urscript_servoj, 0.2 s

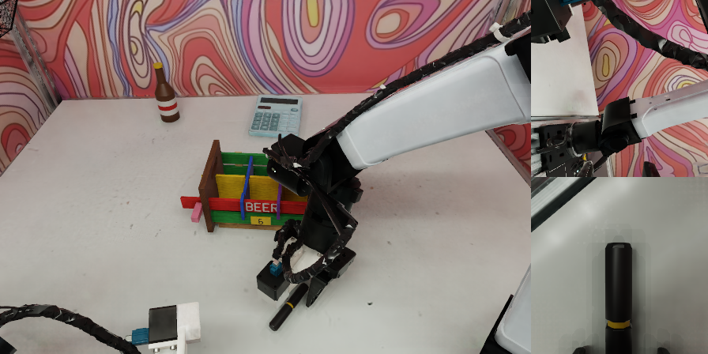R joints 45 98 54 -48 -24 -97, 143 -71 14, -31 25 -92, 63 77 0, 39. L joints -118 98 21 79 -65 -73, -15 -46 147, 60 -80 0, -21 -16 96, 30. Camera -127 -34 495, 74 2 -68, 0 -100 -3
servoj([0.7767, 1.7131, 0.9377, -0.8339, -0.4132, -1.6927]) # right
rq_move(151) # right
servoj([-2.0625, 1.7122, 0.3669, 1.3749, -1.1275, -1.2743]) # left
rq_move(176) # left

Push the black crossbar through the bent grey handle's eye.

servoj([0.7778, 1.7170, 0.9340, -0.8311, -0.4129, -1.7013]) # right
rq_move(255) # right
